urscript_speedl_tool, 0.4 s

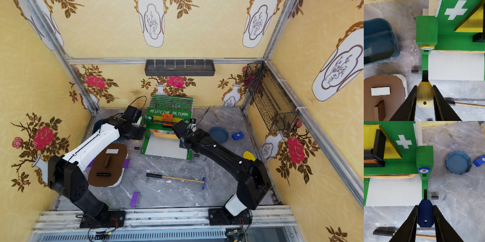R 52 715 456, 8 82 57, 99 -1 -13, 29. L -232 715 495, 5 91 42, 99 0 -12, 29. Camera 895, 1 77 64, 100 -1 0

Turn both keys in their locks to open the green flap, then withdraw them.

speedl(in_tool([0.042, 0.051, 0.064, 0.08, 0.06, 0.03]), a=5) # right
rq_move(255) # right
speedl(in_tool([-0.038, 0.088, 0.023, -0.02, -0.01, 0.08]), a=5) # left
rq_move(255) # left
